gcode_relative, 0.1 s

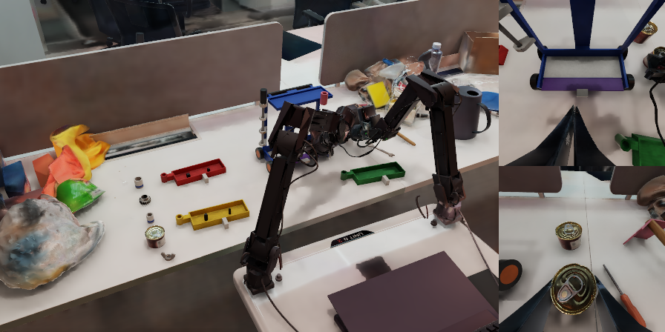R 491 -262 28, 85 2 -52, 3 -100 0, 53. L 347 -36 94, 66 2 -75, 4 -100 1, 0. Camera -663 619 930, 73 -32 -60, -40 -92 0

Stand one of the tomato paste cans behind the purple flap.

T1 G91 G1 X-5.0 Y10.0 Z3.6 A-0.9 B0.9 C-1.1 S36.6
T2 G91 G1 X-6.6 Y10.9 Z6.6 A0.0 B0.4 C0.3 S0.0
